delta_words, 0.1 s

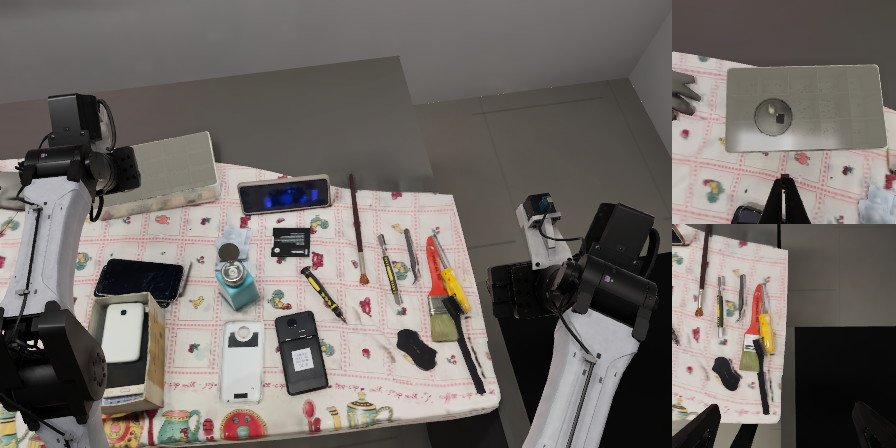R 261 734 308, -8 88 47, 99 0 16, 94. L -364 800 525, -12 84 52, 97 0 22, 4. Camera 958, 0 88 47, 100 0 0

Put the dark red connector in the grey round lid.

R right 0 tipaway 0 open 1 L left 16 down 25 away 25 tipaway 4 cw 2 tipleft 1 close 4
